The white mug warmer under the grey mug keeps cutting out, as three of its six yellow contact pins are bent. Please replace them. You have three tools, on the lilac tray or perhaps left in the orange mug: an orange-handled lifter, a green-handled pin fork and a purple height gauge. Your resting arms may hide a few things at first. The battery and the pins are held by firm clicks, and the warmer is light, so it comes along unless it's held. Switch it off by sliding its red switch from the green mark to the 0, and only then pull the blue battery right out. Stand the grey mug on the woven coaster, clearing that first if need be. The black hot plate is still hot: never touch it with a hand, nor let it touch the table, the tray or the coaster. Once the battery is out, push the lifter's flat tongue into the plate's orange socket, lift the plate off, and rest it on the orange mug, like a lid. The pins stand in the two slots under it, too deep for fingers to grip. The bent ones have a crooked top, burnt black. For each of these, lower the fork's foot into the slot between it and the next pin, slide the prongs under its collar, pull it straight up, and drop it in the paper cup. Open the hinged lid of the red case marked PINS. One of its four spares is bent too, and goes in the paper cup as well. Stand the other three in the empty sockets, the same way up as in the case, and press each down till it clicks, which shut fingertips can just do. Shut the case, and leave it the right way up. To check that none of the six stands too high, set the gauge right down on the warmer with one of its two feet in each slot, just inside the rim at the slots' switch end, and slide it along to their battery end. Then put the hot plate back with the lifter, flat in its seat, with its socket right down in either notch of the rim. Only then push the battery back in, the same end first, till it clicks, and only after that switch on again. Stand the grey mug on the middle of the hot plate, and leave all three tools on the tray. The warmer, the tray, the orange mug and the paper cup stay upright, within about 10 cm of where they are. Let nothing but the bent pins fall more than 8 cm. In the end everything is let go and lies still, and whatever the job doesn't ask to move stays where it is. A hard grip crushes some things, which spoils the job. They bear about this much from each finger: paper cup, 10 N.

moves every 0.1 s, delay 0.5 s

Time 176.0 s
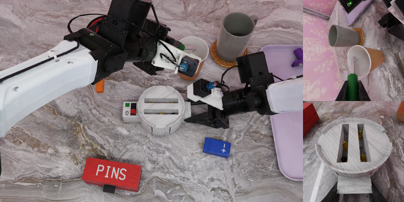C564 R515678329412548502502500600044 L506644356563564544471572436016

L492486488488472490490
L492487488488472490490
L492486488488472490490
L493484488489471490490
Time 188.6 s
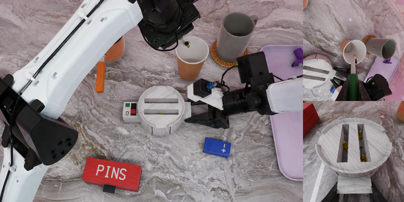C564 R515678329412548502502501600044 L507630353530589534579457544016

L503493501503502499490
L501494500
L500495500
L499496500
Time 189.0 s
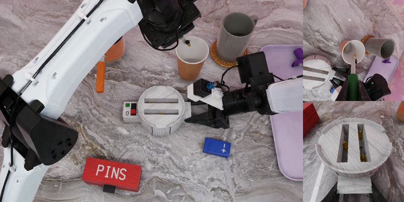C564 R515678329412548502502501600044 L508630353531589535579456542016

L499496500
L499496499
L499496499
L499496499
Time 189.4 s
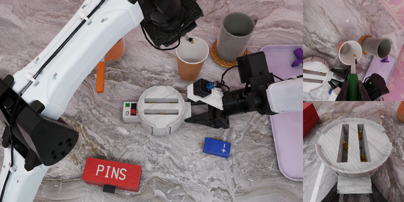C564 R515678329412548502502501600044 L509629354532588536580455539015

L499497499
L499497499
L499497499
L499497499
L499497499
L499498499
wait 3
L500502499502503503490
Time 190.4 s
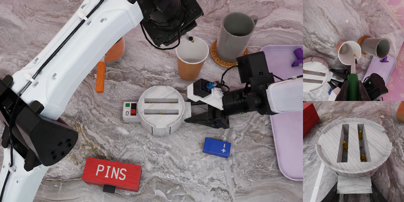C564 R515678329412548502502501600044 L509628354532587537580454539016

L501504499504506506490
L503507499508511511490
L505509499510514514490
L506511501512516516490
L506510503513517516490
L504509505514517516490
L504507506515517516490
